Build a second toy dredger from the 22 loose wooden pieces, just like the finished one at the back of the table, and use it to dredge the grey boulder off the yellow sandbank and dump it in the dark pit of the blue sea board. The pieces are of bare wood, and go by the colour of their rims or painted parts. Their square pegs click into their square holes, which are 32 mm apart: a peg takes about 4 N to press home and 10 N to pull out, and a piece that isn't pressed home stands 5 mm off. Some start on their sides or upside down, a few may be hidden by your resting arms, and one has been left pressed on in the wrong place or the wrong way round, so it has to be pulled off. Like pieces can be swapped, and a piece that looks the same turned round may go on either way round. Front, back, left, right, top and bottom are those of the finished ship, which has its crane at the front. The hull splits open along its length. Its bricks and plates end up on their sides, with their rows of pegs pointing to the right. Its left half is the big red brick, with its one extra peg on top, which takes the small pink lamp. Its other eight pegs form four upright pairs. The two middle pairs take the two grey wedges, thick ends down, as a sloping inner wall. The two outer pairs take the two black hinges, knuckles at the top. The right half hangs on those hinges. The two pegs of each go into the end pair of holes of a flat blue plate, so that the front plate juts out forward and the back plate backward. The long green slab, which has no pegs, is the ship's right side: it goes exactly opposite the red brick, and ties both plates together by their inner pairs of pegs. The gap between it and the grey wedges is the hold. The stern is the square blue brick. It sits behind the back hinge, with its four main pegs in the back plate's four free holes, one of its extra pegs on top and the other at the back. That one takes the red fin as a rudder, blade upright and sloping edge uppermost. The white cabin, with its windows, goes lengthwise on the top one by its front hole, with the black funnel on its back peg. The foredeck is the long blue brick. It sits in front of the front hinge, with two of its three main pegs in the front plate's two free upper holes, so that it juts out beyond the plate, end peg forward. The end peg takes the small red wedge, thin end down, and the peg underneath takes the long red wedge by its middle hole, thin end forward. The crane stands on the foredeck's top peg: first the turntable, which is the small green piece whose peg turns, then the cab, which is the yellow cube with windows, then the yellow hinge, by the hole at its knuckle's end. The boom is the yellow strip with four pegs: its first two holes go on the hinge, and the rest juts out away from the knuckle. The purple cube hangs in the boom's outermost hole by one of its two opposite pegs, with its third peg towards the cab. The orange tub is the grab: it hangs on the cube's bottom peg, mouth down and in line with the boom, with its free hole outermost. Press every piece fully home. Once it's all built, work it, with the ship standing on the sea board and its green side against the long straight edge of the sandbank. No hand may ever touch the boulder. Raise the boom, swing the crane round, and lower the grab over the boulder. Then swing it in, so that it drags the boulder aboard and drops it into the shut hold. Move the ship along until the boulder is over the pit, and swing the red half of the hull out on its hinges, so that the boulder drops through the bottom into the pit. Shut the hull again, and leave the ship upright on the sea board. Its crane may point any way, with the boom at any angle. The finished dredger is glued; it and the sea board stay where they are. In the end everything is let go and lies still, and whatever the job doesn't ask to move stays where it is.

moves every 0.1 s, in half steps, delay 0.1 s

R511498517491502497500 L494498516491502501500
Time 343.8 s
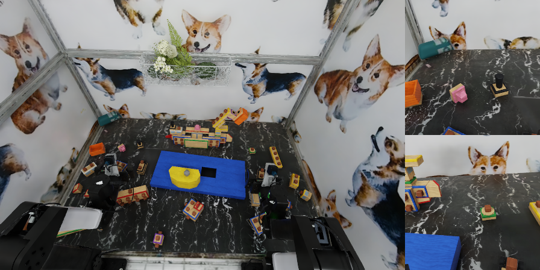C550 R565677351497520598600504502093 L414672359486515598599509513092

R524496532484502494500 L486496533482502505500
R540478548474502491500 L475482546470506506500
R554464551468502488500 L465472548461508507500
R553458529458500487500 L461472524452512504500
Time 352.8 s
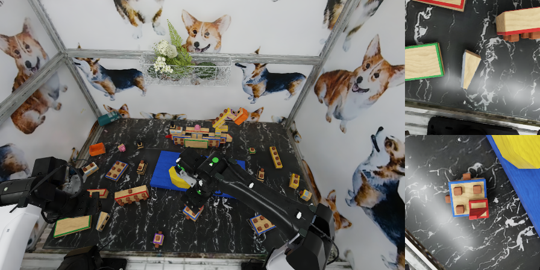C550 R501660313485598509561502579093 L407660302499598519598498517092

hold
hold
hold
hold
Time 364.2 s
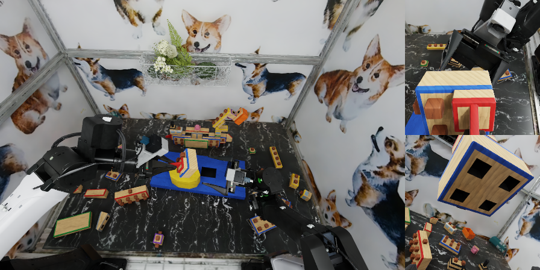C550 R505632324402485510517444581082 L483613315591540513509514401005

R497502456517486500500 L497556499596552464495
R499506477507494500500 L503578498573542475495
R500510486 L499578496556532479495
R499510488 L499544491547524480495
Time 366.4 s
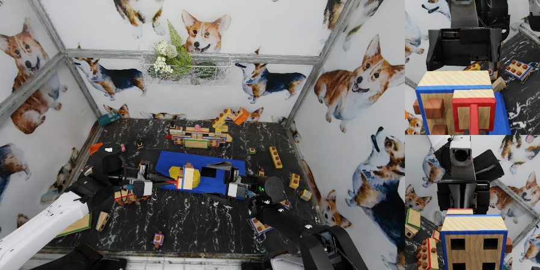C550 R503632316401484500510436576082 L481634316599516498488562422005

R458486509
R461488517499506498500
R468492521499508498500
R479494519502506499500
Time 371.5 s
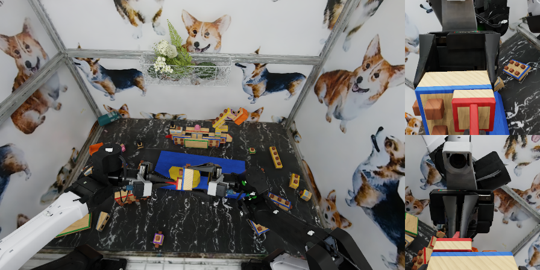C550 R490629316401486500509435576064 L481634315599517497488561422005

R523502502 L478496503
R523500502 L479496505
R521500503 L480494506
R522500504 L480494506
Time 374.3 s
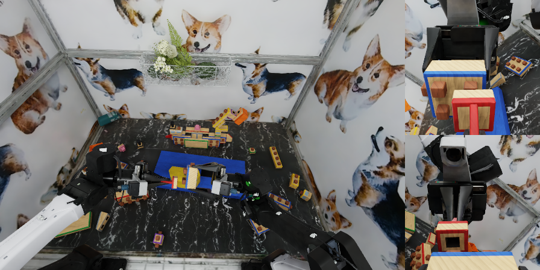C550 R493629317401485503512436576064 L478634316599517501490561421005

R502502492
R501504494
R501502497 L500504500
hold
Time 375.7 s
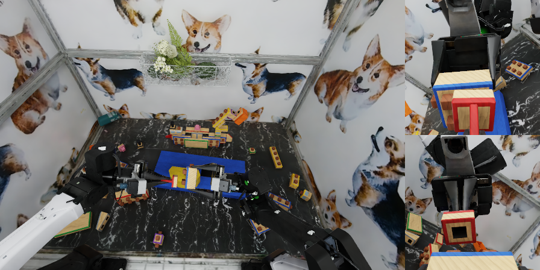C550 R492631319401488503509446584064 L478629316599515500491562422005

R438522573370508479490 L524390453527474515495
R439540570360512474490 L533450449520462533495
R444554560355518470490 L518524459515450550495
R448560547353520469490 L497564481516438564495
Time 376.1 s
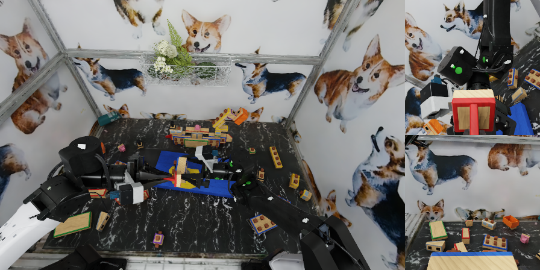C550 R483633329400501509509501600064 L484610305598518507491573432005

R455566533355526468490 L458576495530434569495
R460568522356528465490 L430568499542434573495
R467570505358534461490 L397548512560438571495
R474568493363538457490 L380532518571442570495
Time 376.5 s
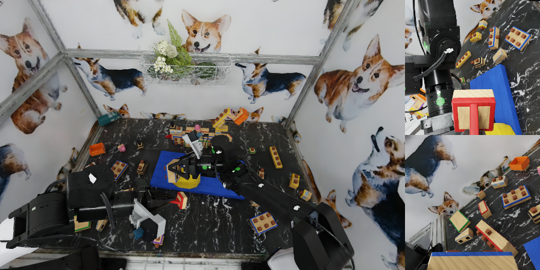C550 R476642335404525512526563574064 L483621296584546528479576439005

R484568477367544452490 L367518532587446569495
R493568468369548449490 L363506540598452567495
R505564453373552444490 L393542548587460562495
R515562444377556439490 L421588551574466556495
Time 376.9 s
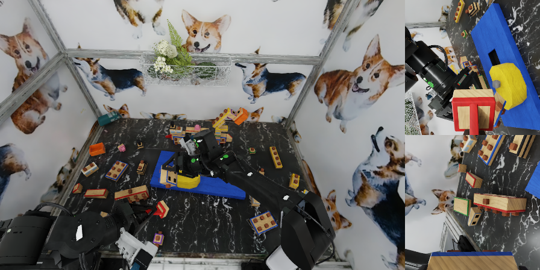C550 R472650334415552506552584515064 L469626293563553557460585466005

R526552434390556437490 L456606556552474545495
R533544432401554439490 L485592553535482530495
R535532438424544448490 L507538550521490505495
R532522447442534457490 L520502547514494493495
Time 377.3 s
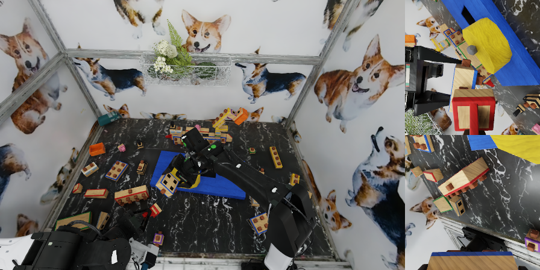C550 R473657328432573493569560460064 L461647299542553574438576480005

R523510463464520471490 L521478532511498488495
R514502474479510483490 L519474514509502489495
R507496481489504491490 L513476505507502493495
R500494486494500494490 L507482503507500496495
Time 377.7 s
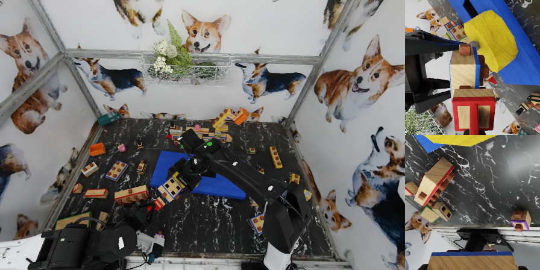C550 R476659324442581487570541442064 L463648304541550576440578481005

R497492488 L502486503505500497495
R495490489 L501484504507500496495
R496492491 L501488504505498497495
R498496494 L499490503
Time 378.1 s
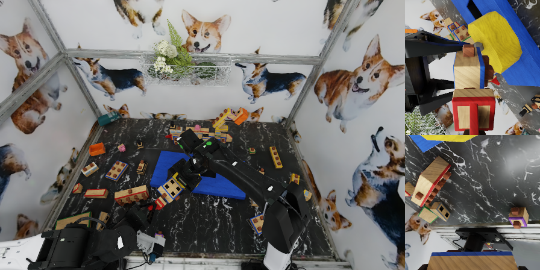C550 R476659323443581486571539441064 L464647304543549576441579483005

L497494502
L497494502
L497496502
L498498501
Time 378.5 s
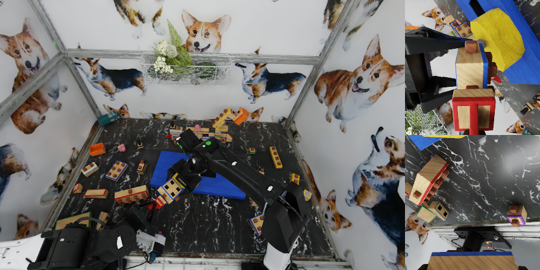C550 R476659322444582485571538441064 L464646304542547577442579483005

hold
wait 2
L499500506499502498495
L501502512498504497495
L502504511498506497495
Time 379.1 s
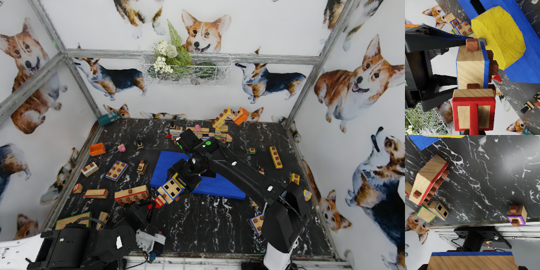C550 R476658322444582485571538441064 L463646305542547578443580483005

L508512509498508501495
L514514503498510504495
L514514503498508504495
L514512503497506502495
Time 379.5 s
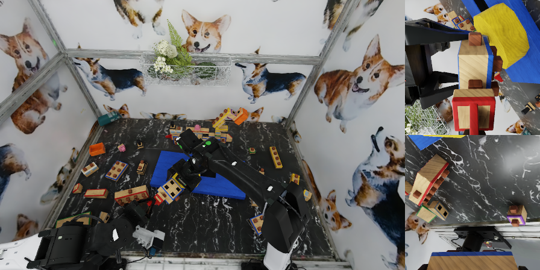C550 R476658322444582485571538441064 L463646307543546578444581483005

L510512500498506504495
L509512499498506504495
L508512497498506504495
L508512497498506504495
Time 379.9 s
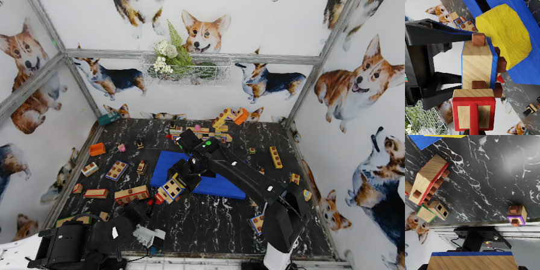C550 R476658322444582485571538441064 L464645308544546578444581483005

L506512498498504504495
L504510499
L504508499
L502504499
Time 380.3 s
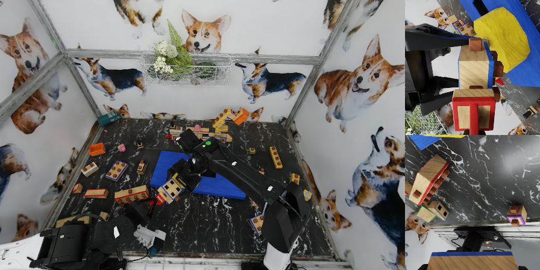C550 R476658322444581485571538441064 L464646307544547577443581484005

hold
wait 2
L501502504
L500504507
L502504511
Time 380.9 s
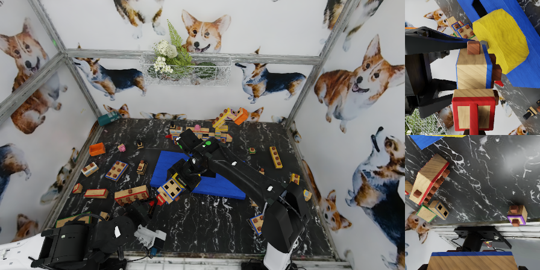C550 R476658322444581485571538441064 L464647308544547576443580484005

L506504508
L503504505
L502502503
hold
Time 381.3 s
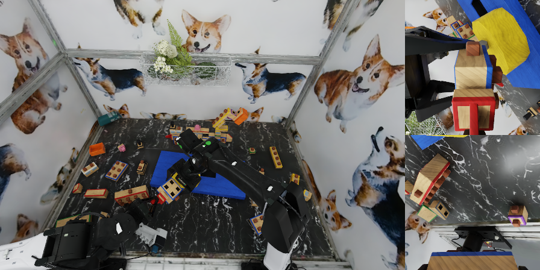C550 R476658322444581485571539442064 L465648309544547576443580484005

hold
hold
R496496491498498504490 L503506505498498501495
R492490481494496506490 L505510511498496504495
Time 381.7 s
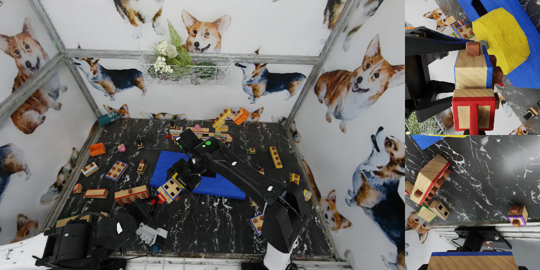C550 R476658322444581485571539442064 L465648309544547576443580484005

R484478465489490512490 L503512512
R475468449485486517490 L501514512499496506495
R465454427480480523490 L497516509499496506495
R456438406474474530490 L495522511498494508495
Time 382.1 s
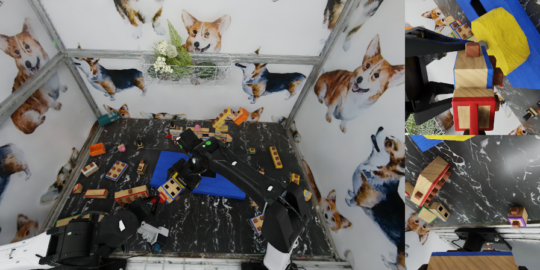C550 R476659323444582486571539442064 L466648310543548576442580483005

R457440408474474530490 L495520511497494507495
R460440411474476530490 L496520508497494507495
R460440411477474530490 L496520508499494506495
R460440411477474530490 L496520508499494506495
R458440413477474530490 L496520508497494507495
R458440413477474530490 L496520508497494507495
R460440411477474530490 L496520508497494507495
R458440413477474530490 L496520508497494507495
R480472460488488515490 L498508504499498503495
R504504509502502499490 L501496497502502499495
R508508516504504495490 L502494496
R514514524506508494490 L502492496501502497495
R513514523506506494490 L503496498
R512514521506506494490 L503496498
R510512518506506494490 L502496496
R510512518506506494490 L503496498
R510512518506506494490 L503496498
R510512518506506494490 L503496498
R510512518506506494490 L502496499
R508512516504504495490 L502494499
R508512516504504495490 L500494500
R508512516504504495490 L500496500
R507510514504504495490 L500494500
R507510514504504495490 L500494500
R507510514504504495490 L500494500
R506510513504504495490 L500494500
R503504505501502497490 L499494498
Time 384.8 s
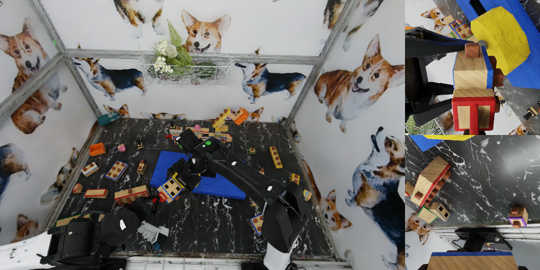C550 R476659323444582486571539441064 L466649310543548577442579483005

R499498498500500500490 L501494497
L502494499
L501494497
L501494497
L501494497
R491488511519488514490 L502494499501500497521
R482476524536474529490 L502494499501500497521
R473456535566456547490 L488480475501500497516
R460420522584438564490 L471474454
R456388510603426570490 L459450436492496496500
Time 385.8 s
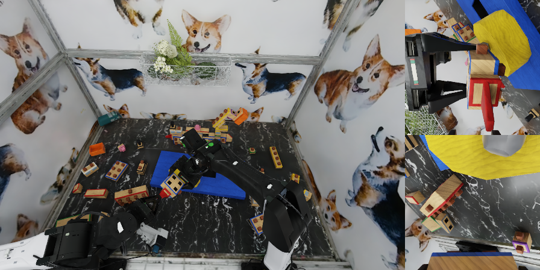C550 R477662331440580497572552454064 L466646307547547575443581485025

R452360504615420574490 L441448438483488497500
R454348492626418572490 L442430457457482486500
R461350481630418567490 L447418475433478475500
R472358466637420560490 L466402492425486461540
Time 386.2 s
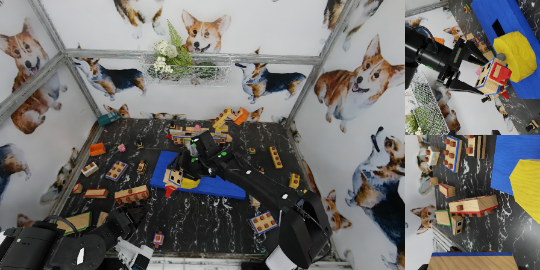C550 R476654337422561515562578508064 L463628295557547567456587476025

R481360455642424556490 L488400489427500453540
R493364440647428550490 L533430492437520453536
R501364430652432547490 L578452498445534455516
R508372415659438542490 L616516525452544465508
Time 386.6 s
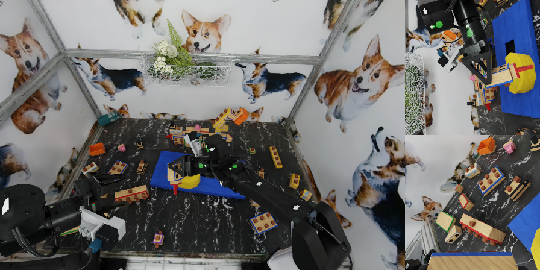C550 R478646338409535523541563566064 L458607298568546557488584447077

R517382404662442540490 L637554550458550470500
R526394388663448535490 L617594570464548471500
R533402381667452532490 L593610577468544471500
R534410376659458528490 L555602571474538469500
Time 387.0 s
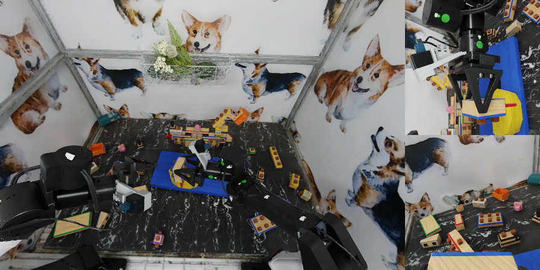C550 R483640333403509523524510597064 L473617309580548537491570429080

R535420373648462523490 L531582561483534468500
R527432383622468519490 L514554542492530470500
R520442394599470515490 L506544527495526475500
R510456414567472510490 L506526508498520482500
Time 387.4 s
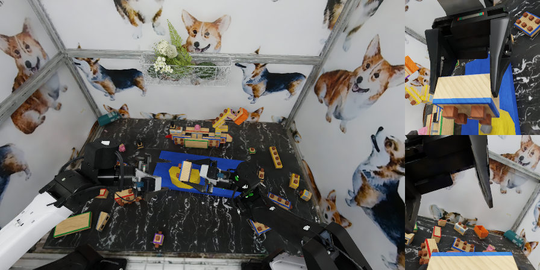C550 R488634324402490515518455587064 L477632320588541523492562422080

R503468430545474506490 L504520499500514490500
R499476438530476501490 L503518498499510496500
R498482443522476500490 L500524500497506499500
R497488446515476497490 L498530501494504502500
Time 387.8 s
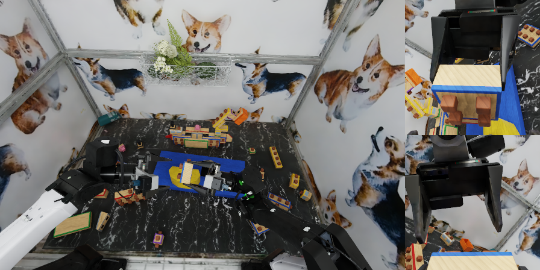C550 R489630321402484511519440578064 L478631321592535518491564424080

R497488446513478498490 L497532502494502502500
R498492451511480498490 L497530502492502503500
R497498463506482498490 L498520504
R495504475502486496490 L499508503
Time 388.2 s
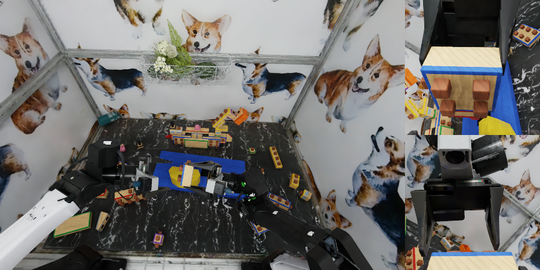C550 R490628318402483506516435575064 L478634321592535517490562422080

R494508484499490496490 L499504498
R496508493498496497490
R497506499
R499504503
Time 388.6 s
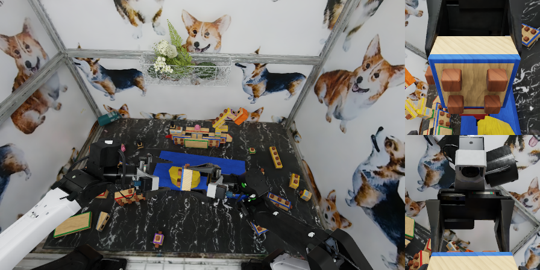C550 R490628315401484500511434574064 L478634321592535516490562422080

R499504503
hold
hold
hold
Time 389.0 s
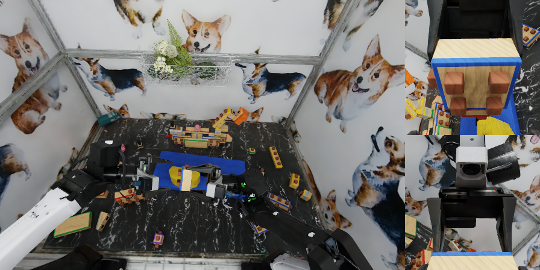C550 R489629315401485500510435575064 L478634321592536516490562422080

hold
hold
hold
hold
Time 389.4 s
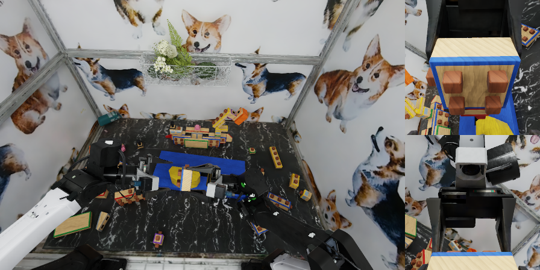C550 R489629315401485501510435575064 L478635321592536516489561422080

hold
hold
hold
hold
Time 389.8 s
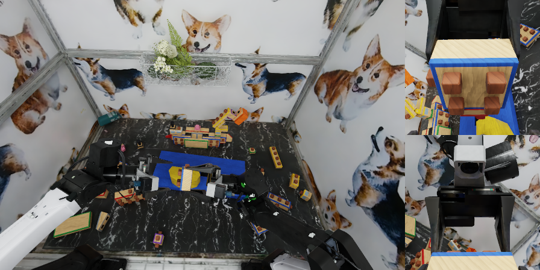C550 R490629315401485501511435575064 L477634321592536516489561422080

L519510504501500497500
L535518505
L534516508
L539508515
L535504520503494498500
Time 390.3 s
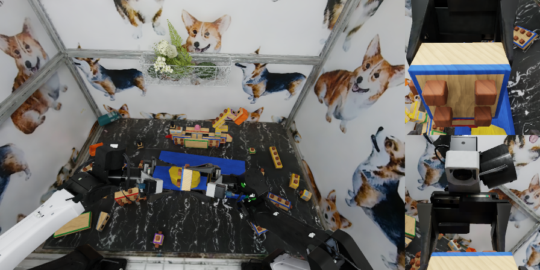C550 R490629315401485501511435575064 L481637320592536514489560421080

L537506519503496498500
L532508519
L525506519502494499500
L523506516
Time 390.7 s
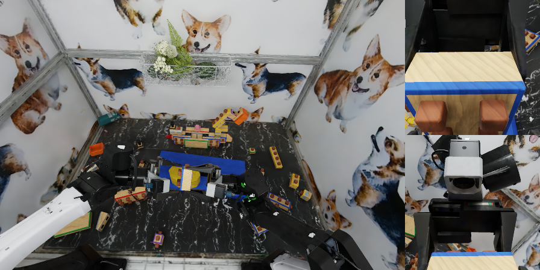C550 R490629315401485501511435575064 L485638321593535514489561421080

L523504513
L524506515
L524508515
L522506514
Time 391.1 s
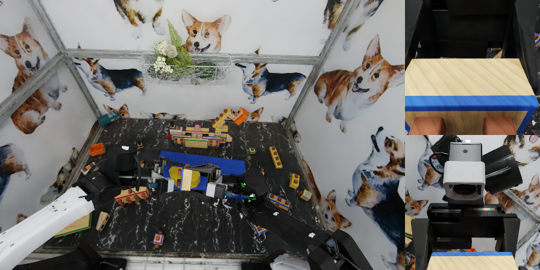C550 R490629315401485501511435575064 L487639321593535515489561421080

L516502513
L512500511
L509500510
L508502509
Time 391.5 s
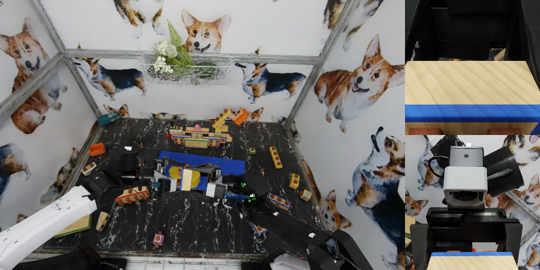C550 R490629315401485501511435575064 L489640322592535515490561421080

L510502508
L507502507
L506502506
L502500503
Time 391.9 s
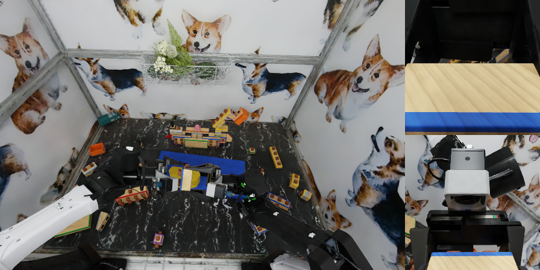C550 R490629315401485501511435575064 L490640323592535516491561421080

hold
hold
hold
L499500498500502500460
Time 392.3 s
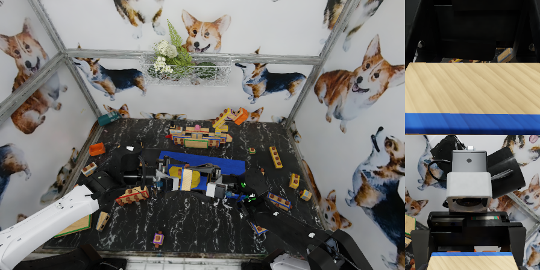C550 R490629315401485501511435575064 L490640323592535517491561422080

L499500498500502500460
L499500498500502500460
L499500498500502500460
L499500498500502500460
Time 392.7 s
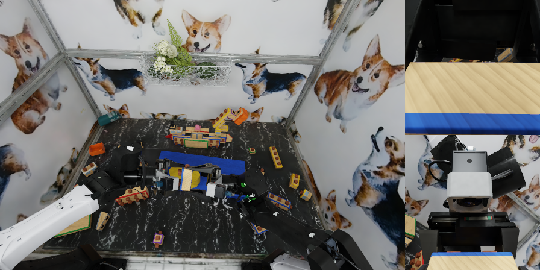C550 R490629315401485501511435575064 L490640323592535517491562422063

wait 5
L502500496
L502500496
hold
R500500500500500500515
R500500500500500500515
R500498500500500500513
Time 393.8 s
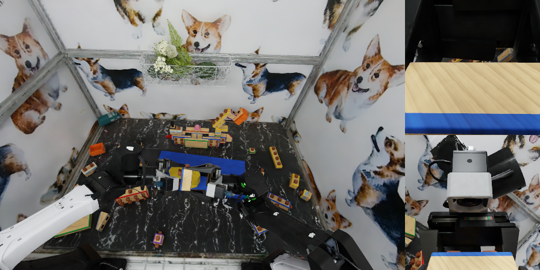C550 R490629315401484501511435575070 L490640323592535516490561422063

L499496503
L499492506
R499504503 L499492506
R529508504 L499492506
R561514505 L499492506
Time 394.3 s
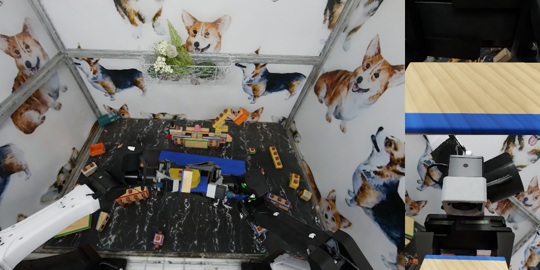C550 R490628315401484501511434574077 L490641322592535514489560421064

R578518537482512498500 L499492506
R579512567469526497500 L499494503
R571510594456538499500 L492530506485488510490
R567518609445544496500 L485564513468478521490
